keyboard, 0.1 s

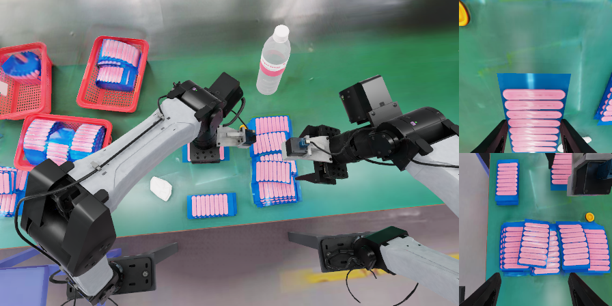R 154 561 129, -57 82 -4, -5 1 100, 72. L -57 639 178, -2 100 -2, 5 -2 -100, 57. Camera 700, 0 97 26, 100 0 0

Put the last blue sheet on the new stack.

L> d1 r1 s9 x5
